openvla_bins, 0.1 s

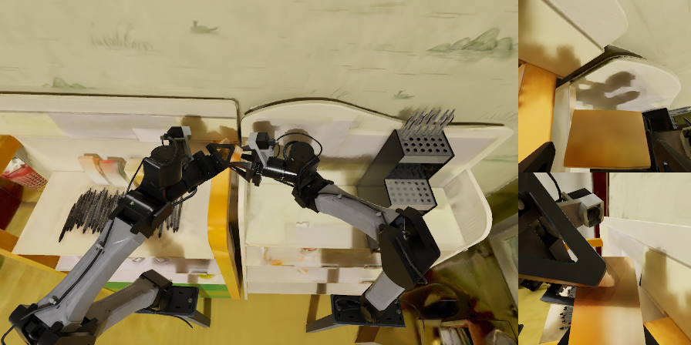R -72 -39 719, -97 -23 5, 23 -81 54, 39. L -101 -44 697, 56 -47 68, 62 -31 -72, 91. Camera 910, 2 -54 -84

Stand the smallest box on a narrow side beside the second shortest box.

128 128 128 128 128 128 0 128 128 128 128 129 128 137
